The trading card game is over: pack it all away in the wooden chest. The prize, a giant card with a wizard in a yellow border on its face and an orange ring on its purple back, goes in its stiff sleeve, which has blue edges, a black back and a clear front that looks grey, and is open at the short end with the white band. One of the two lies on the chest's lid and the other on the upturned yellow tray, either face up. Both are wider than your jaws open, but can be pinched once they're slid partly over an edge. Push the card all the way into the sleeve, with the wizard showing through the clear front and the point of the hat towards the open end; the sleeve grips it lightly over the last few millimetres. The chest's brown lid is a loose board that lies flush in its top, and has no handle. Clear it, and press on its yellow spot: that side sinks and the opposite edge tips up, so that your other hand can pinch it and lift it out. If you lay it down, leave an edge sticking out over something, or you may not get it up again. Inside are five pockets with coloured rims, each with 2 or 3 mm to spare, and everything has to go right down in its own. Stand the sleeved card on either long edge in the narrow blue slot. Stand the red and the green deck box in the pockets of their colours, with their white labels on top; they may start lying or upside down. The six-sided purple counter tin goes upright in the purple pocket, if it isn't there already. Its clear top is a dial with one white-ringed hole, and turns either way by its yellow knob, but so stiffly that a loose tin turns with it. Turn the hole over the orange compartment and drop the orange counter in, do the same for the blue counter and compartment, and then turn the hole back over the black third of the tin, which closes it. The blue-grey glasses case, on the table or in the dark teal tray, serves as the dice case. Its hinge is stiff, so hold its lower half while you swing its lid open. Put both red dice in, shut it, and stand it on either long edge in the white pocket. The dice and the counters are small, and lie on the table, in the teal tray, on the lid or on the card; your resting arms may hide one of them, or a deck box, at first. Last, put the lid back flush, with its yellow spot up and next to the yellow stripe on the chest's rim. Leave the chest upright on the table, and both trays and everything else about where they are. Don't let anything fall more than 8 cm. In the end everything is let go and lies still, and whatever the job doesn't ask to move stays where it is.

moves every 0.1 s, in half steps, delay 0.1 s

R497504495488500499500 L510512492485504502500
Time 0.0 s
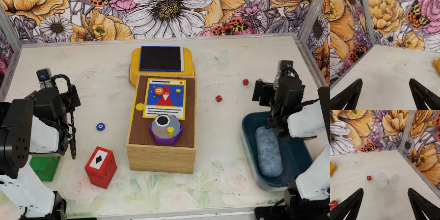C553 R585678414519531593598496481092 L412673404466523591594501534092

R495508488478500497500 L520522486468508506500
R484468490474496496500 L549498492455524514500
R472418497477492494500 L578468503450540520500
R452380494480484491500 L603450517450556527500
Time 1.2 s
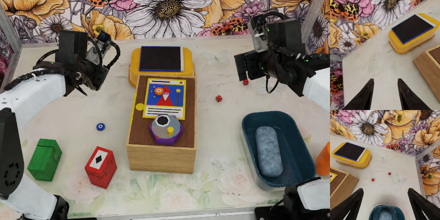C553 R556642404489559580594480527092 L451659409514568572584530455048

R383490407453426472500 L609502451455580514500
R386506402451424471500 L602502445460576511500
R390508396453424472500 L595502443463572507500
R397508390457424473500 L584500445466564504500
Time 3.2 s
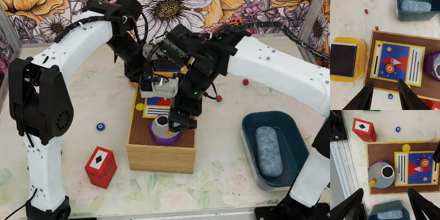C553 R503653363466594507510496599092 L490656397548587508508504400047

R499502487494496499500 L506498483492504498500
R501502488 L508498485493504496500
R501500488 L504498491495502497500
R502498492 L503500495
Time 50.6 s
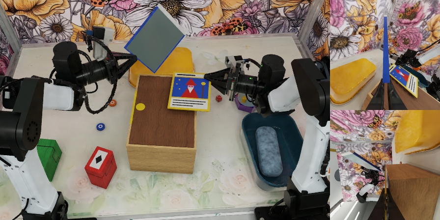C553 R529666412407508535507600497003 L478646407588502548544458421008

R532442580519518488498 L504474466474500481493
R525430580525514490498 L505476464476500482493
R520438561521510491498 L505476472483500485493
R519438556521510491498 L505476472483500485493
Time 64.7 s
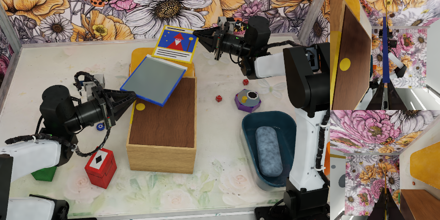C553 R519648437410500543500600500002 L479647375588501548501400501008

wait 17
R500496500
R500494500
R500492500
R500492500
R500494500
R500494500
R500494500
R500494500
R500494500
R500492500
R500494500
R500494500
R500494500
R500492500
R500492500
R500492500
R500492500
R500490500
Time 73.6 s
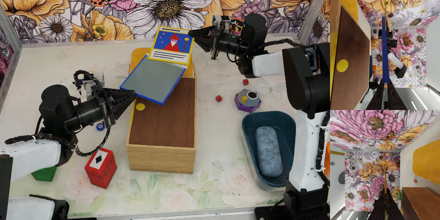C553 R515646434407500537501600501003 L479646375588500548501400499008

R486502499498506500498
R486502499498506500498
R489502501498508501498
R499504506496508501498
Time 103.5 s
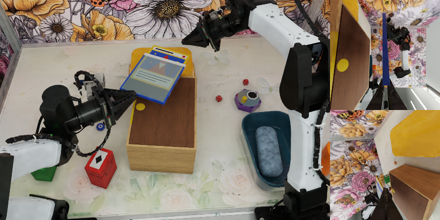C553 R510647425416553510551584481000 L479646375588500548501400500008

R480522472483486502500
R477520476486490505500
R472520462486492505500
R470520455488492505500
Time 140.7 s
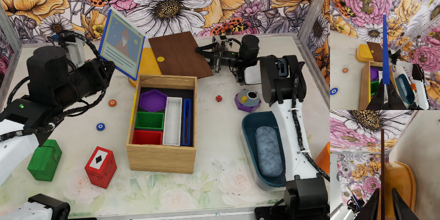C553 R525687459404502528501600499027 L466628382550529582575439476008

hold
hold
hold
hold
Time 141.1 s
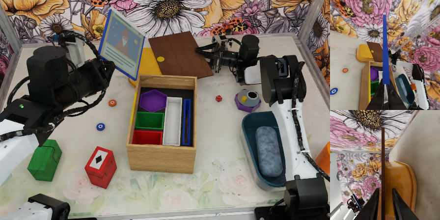C553 R525687459404501527501600500027 L466628382550529582575439476008

hold
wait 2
R507500498
R516498494
R533490490
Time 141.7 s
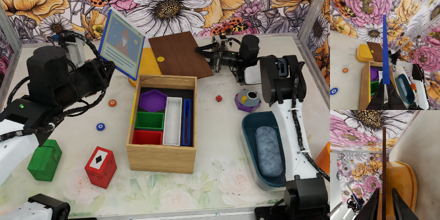C553 R525687459404501527501600501027 L466628382550529582575439476008

R550482488
R549452492496504499500 L500498500
R539428493497506497500 L500498500
R518438494495504497500 L500496500
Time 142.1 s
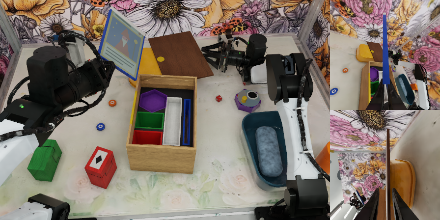C553 R531681457404502528502600500027 L466628382550529582575439476008

R502436492495504497500 L503496503500498494493
R496440493493504496500 L509494504499496487493
R492442490489506495500 L513492505500494484493
R491436487489508493512 L521490505500494475493
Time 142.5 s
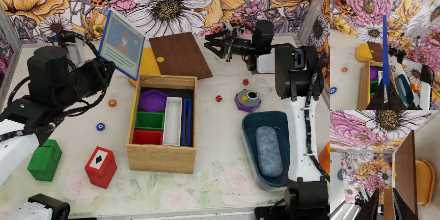C553 R531667455404502528503600502027 L467629383550529582573436478008

R492436484489510493511 L530486505502492467493
R488442481487508493506 L532484506501490461493
R484450473485508492500 L532480506500490459493
R485456469483508492500 L530476505500490457493
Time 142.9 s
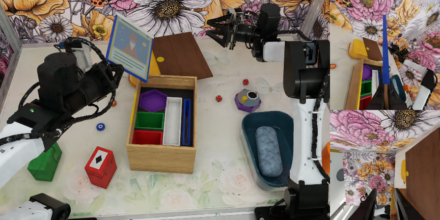C553 R530651452405504531505600503038 L473631382553524581564425481007

R486460466483508492500 L528472505500490457493
R487460460485508492500 L529474501501492455493
R486464455486508490500 L527474499501492455493
R487466452486508490500 L526474496500492457493
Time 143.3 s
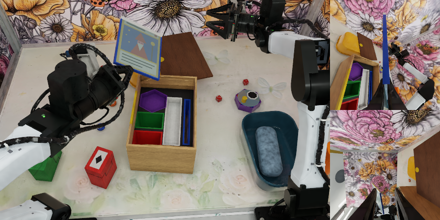C553 R529640446406507532507600501038 L478631381555518581551416484007

R488470448486508488500 L524472494498492456493
R489474444484508488500 L523472491499494454493
R490480442484508488500 L521474491497494454493
R491486436484508488500 L519476490497494456493
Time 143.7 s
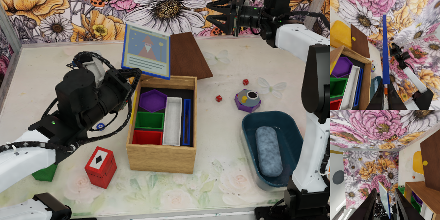C553 R527626435407511535512599500038 L483631379558510581533406488008

R492494432484506488500 L519474488497496456493
R492496432483506487500 L518474486497496456493
R495500431485506486500 L516476485495496455493
R494506426485506486500 L515476483495498455493
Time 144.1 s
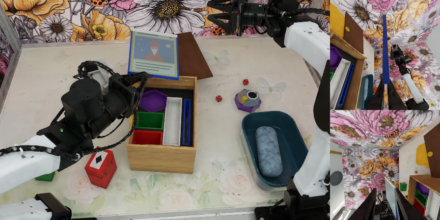C553 R526619424408514536515599499038 L487631376559504580518402492008

R496512425483506485500 L513476483495498455493
R496518423483506484500 L511476482495498455493
R498522423483506484500 L511478482493498455493
R498530423483504484500 L509478482492500457493
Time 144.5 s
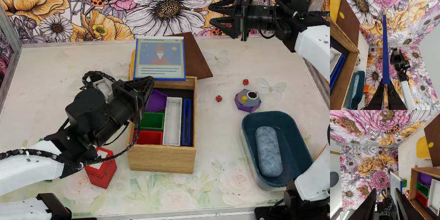C553 R525613408410520538521598498038 L491631372561497579498400498008

R498536423483504484500 L507478481492500459493
R498542423486504482500 L505478481493500461493
R500544424486506482500 L504482483493500463493
R496550433485506484500 L501484486494500468493
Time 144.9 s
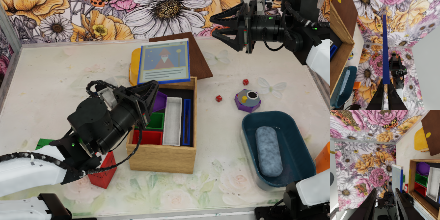C553 R525612393411525538526597497038 L493630369561491578482402503008

R492552449487506484500 L500486490496500474493
R490556465487504486500 L498484491497500479493
R491556477487504486500 L500486492499500481493
R494550484488504489500 L500488492498500485493
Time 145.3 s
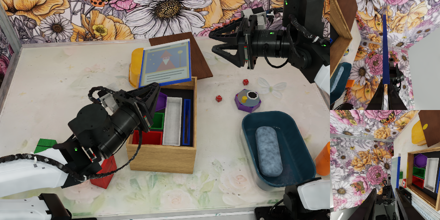C553 R523614384412528538529596496038 L493630368561489579474404506008

R496542493490504489500 L500490494499500487493
R495538497492504492500 L499490496500498492493
R492538498491502494500 L499492496500498492493
R488542497489502493500 L499494496500500492493
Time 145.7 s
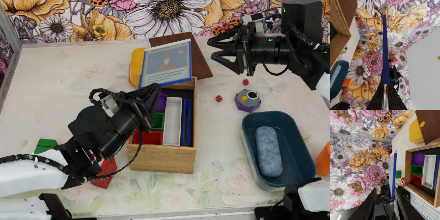C553 R523617381413531538532595495038 L493630367561487579470405507008

R488538497491500494500 L499494496500500494493
R488534499493502494500 L499496496500500494493
R489532501493502496500 L499494496
R491528504493502496500 L499494496
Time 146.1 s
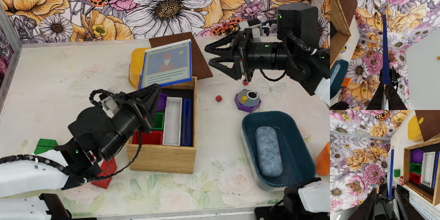C553 R521619378413533537533594495038 L493630367561487578469405508008

R493522511495502497500 L499494498
R495518513495502497500 L499494498
R495518511495502497500 L499492498
R495518511495502497500 L499494498
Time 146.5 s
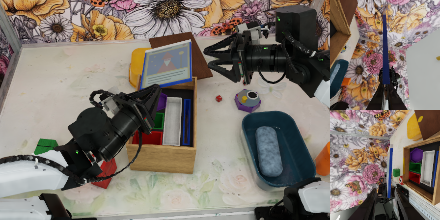C553 R521620378413533537533594494038 L493630366561487578469405508008

R495518511495502497500 L498494500
R495518511494502499500
R495516511
R498512508
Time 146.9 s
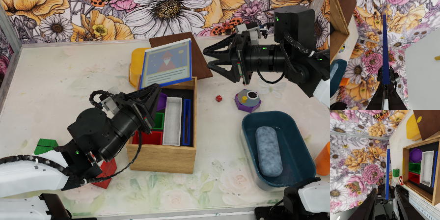C553 R521621379414534537534594493038 L493629366560485578467406508008

R499508504
hold
hold
hold
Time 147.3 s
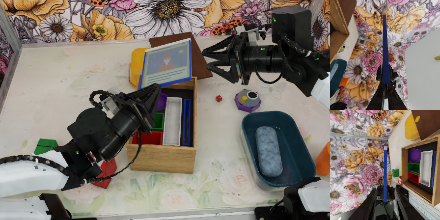C553 R520622379414535537534594492038 L493629366560485578467406508008

hold
R494500507502502500500
R488498514
R476502521502504500500
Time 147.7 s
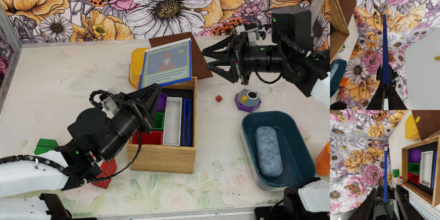C553 R520622380414534538534594492038 L493629366560485578467406508008

R467506527
R474498520
R475498518506504501500
R477494517505504503500
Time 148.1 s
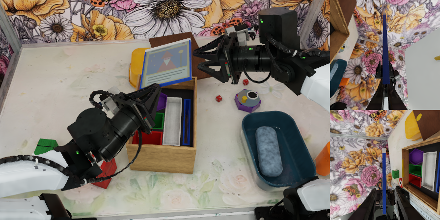C553 R515625383414535537535593491038 L493629366560485578467406508008

R478496513
R480502514
R484502513
R483502510502500500500
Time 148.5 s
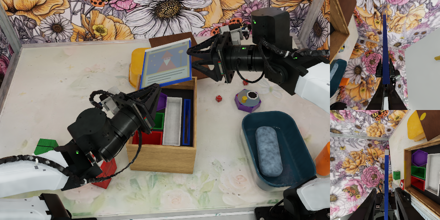C553 R512625384414534538533594492038 L493629366560485578467406508008

R484504508
R484504504500498500500
R485502502
R489500501
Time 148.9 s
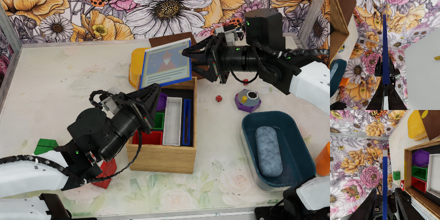C553 R509627385414535537534594491038 L493629366560485578467406508008

R493498502
R497496503
R499498504
hold
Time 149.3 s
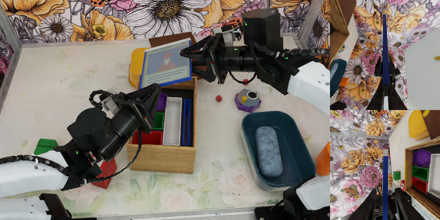C553 R508627385413534537534594492038 L493629366560485578467406508008

hold
R500498502500500498461
R500498500500500498461
R500496500500500500484
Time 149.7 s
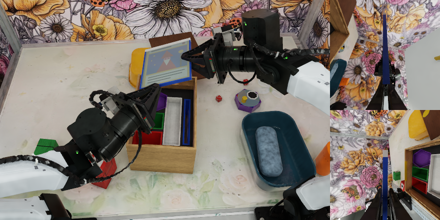C553 R508627385414534537534594492007 L493629366560486578467406508008

R500498500500500498493
R500498500500500498493
R500498500500500498493
hold
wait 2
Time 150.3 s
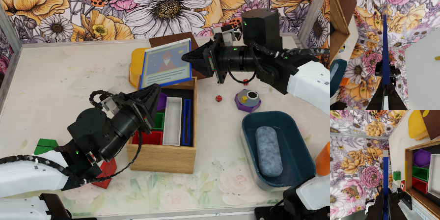C553 R508627385414535537534594491007 L493629366560486578467406508008

hold
hold
L502500500500500500526
L502500500500500500526
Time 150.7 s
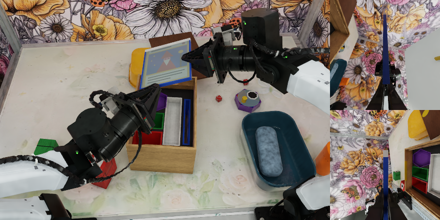C553 R508627385414535537534593491007 L493629366560485578467406508013

L502502500500500500519
R499486498 L501508502
R499486498503498505493 L501508502
R500486500503498505493 L502508500
R499486498503498505493 L502508500
R499486498 L502508500
R500486500 L501508502
R500486498 L501508502
R499486498 L502508500
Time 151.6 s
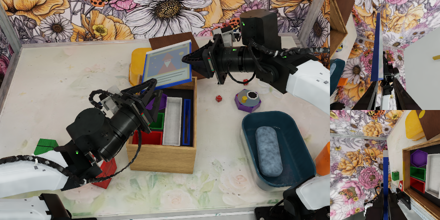C553 R508629385415537537536593490007 L493628366560484578466406507032

R499488498 L502508500
R498488500 L502508500
R500490500 L502508500
R500492500 L502506500
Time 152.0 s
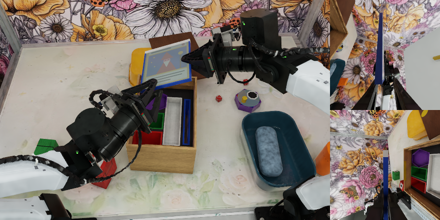C553 R508628385414536536535593491007 L493628366560484578466406507032

R502494500 L500504500
R502496500
R500496498
R500496498
hold
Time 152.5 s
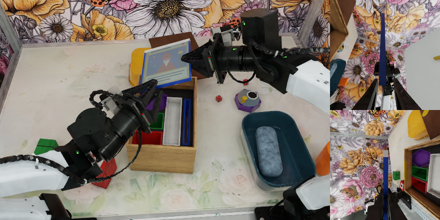C553 R508627385414535536534593491007 L493629366560485578466406507032

hold
hold
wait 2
R499508506498506491493 L492504492500498502500
R498516510496510484493 L483510485
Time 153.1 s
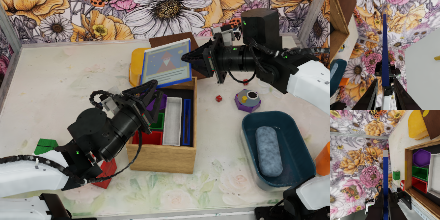C553 R508626385414535537534594492007 L493629366560485578467406508032

R494526515491516469493 L466514465497496503500
R488548516487520453493 L452524451496494507500
R488566516483522444493 L444504453496490507500
R497580512482522438493 L437486470496486509500
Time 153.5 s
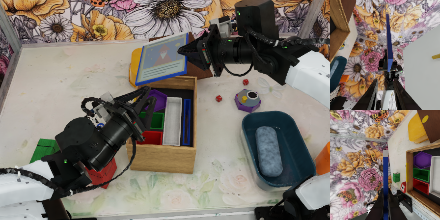C553 R505622386418541541541591491007 L488627359560483578465407507032

R511580507484518447493 L455496491493486513500
R518574502488516448493 L468486521493484511500
R521570499490514448493 L481472545494482509500
R515562498492512449493 L477452560497480503500
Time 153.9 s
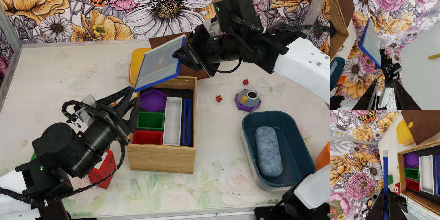C553 R503626386432559544559579484007 L480622358554484583466406504032

R516560494494510443493 L481450559500484500500
R523564489496510435493 L489458553500488498500
R529562484497510429493 L499476531
R537562482500510426493 L502484515
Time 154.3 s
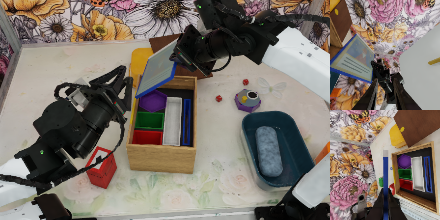C553 R501627384446570546573567484007 L477617367545486588467405501032

R548560483500508424493 L501484502
R554558482503506422493 L500484502
R558554481505504421493 L500484502
R561550480506502419493 L500484502
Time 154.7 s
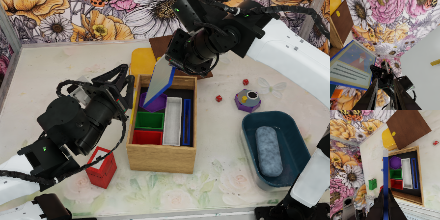C553 R502628381464579549587548486007 L477618368546487588468405502032

R561546480508502419493 L500484500
R562542482508500419493 L500488498
R561542486506500425493 L500494500
R558542490505498429493
